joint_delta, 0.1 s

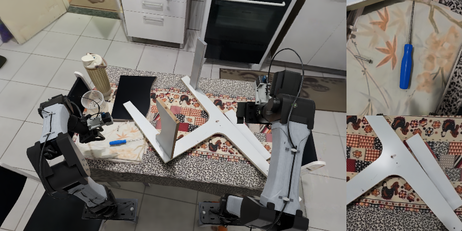R joints -12 78 99 -83 -6 -11, 282 -271 309, 48 1 -88, 2 -100 0, 92. L joints 29 96 72 -73 28 100, 270 295 117, 14 -46 -88, -94 -35 4, 40. Camera -86 -3 891, 52 0 -86, 4 -100 2

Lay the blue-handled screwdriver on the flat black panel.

L504518502502513552501
